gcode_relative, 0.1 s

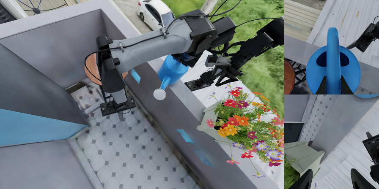R -69 -172 269, -29 35 -89, 75 -49 -44, 65. L 70 -21 303, 38 -43 -82, -76 -65 0, 21. Camera -168 313 672, 28 -24 -93, -31 -94 15

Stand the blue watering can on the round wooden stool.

T1 G91 G1 X0.0 Y0.0 Z0.0 A0.0 B0.0 C0.0 S64.1
T2 G91 G1 X3.5 Y5.8 Z5.6 A0.1 B-0.1 C1.2 S0.0
